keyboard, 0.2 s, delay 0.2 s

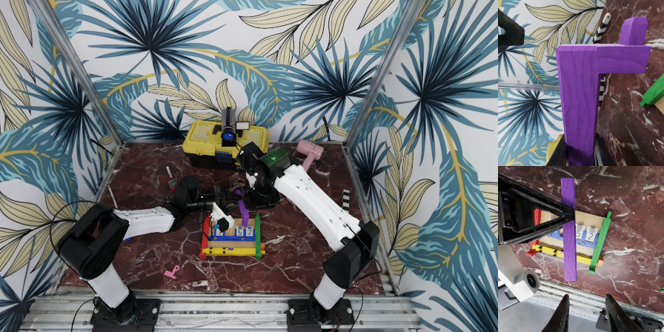R 29 660 358, -16 99 6, 96 14 24, 32. L -24 730 422, 95 23 22, -17 95 -27, 24. Camera 898, 1 79 62, 100 -2 0

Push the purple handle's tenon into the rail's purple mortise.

R> a5 k1 e2 x1 L> d5 r1 s2 i1 e1 x11
